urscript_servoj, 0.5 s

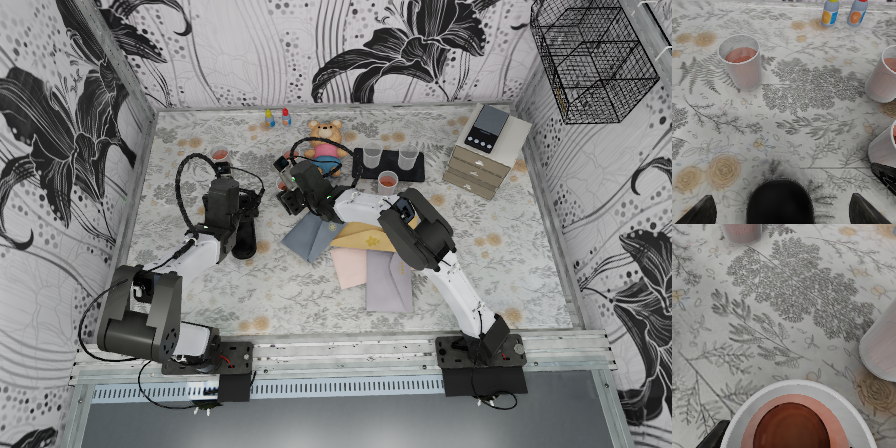R joints 45 140 97 4 -1 0, 441 145 29, 55 57 -61, 72 -69 0, 58. L joints -12 81 35 8 -13 -12, 376 264 112, 81 7 -59, 9 -100 0, 75. Camera -166 21 995, 46 -1 -89, -3 -100 0
servoj([0.7906, 2.4371, 1.7003, 0.0765, -0.0108, 0.0022]) # right
rq_move(94) # right
servoj([-0.2103, 1.4109, 0.6037, 0.1386, -0.2204, -0.2104]) # left
rq_move(47) # left

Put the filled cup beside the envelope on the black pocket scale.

servoj([0.7908, 2.4353, 1.6963, 0.1043, 0.0041, 0.0095]) # right
rq_move(123) # right
rq_move(46) # left
